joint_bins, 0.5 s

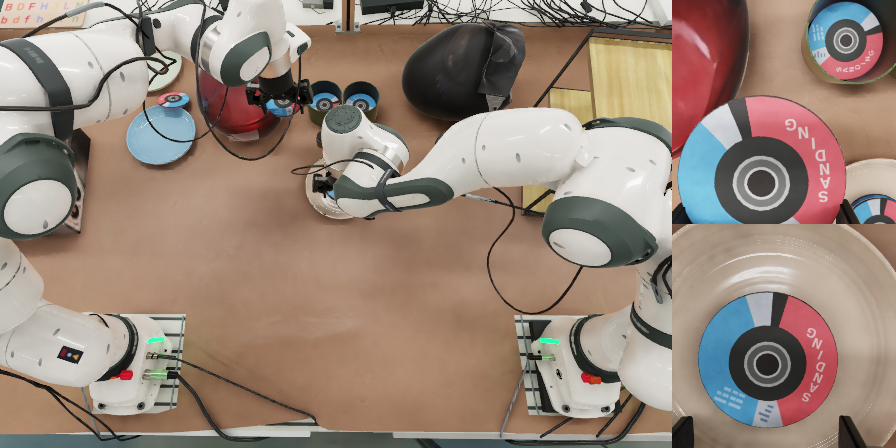R joints 48 39 7 -99 -8 138 57, 385 22 46, 0 0 -100, 4 -100 0, 89. L joints -17 22 -18 -102 7 124 -38, 541 163 198, 2 -2 -100, -1 -100 2, 88. Camera -37 23 1038, 32 1 -95, 0 -100 -2

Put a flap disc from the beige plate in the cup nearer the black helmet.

128 128 128 128 128 128 128 255 112 162 131 165 136 125 117 203
